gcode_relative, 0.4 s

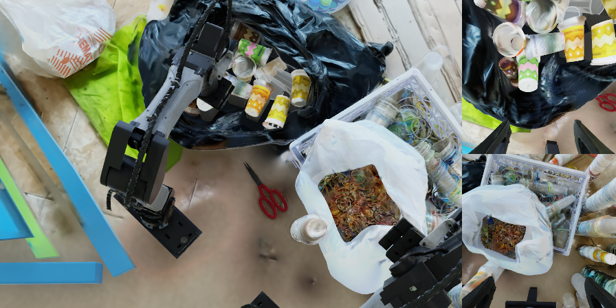R 278 -238 463, 46 2 -89, 1 -100 -2, 93. L 284 298 243, 19 1 -98, 19 -98 2, 65. Camera -14 -51 1495, 17 17 -97, 69 -72 0

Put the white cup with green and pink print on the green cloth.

T2 G91 G1 X2.1 Y9.9 Z-37.3 A-0.3 B2.5 C1.8 S63.6
